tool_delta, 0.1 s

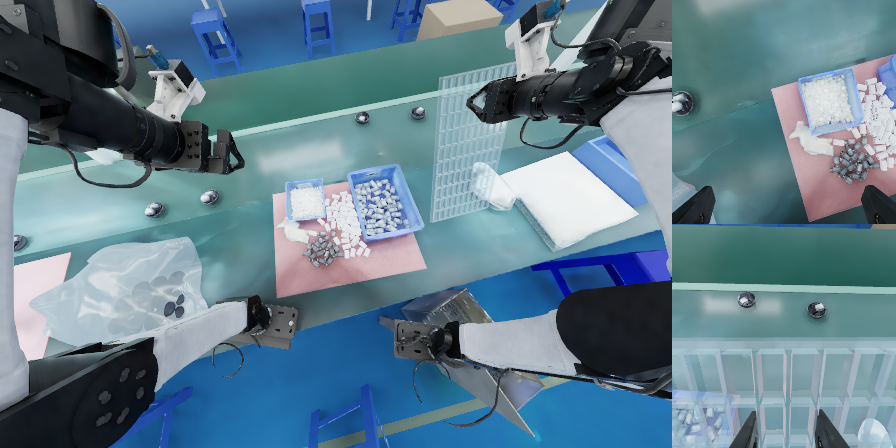R 293 278 397, -21 57 79, 97 0 25, 37. L -236 264 242, 6 90 43, 99 -1 -11, 95. Camera 572, -4 92 39, 100 5 0

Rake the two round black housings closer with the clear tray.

R497501503500499500463
